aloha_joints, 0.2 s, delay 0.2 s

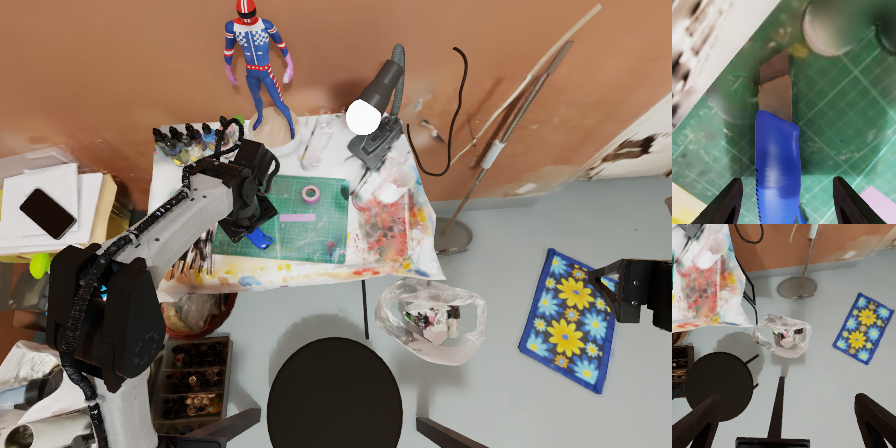R joints -12 77 98 -84 -7 -12, 277 -348 313, 47 3 -88, 3 -100 -1, 94. L joints -15 130 101 -55 -10 -56, 453 219 28, 16 14 -98, 67 -74 1, 63. Camera 156 14 712, 41 2 -91, 5 -100 0
[-0.263, 2.265, 1.767, -0.953, -0.175, -0.985, 0.67, -0.212, 1.345, 1.712, -1.464, -0.124, -0.207, 1.00]

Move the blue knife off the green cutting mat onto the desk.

[-0.260, 2.278, 1.697, -0.882, -0.171, -0.984, 0.67, -0.212, 1.345, 1.712, -1.464, -0.124, -0.207, 1.00]
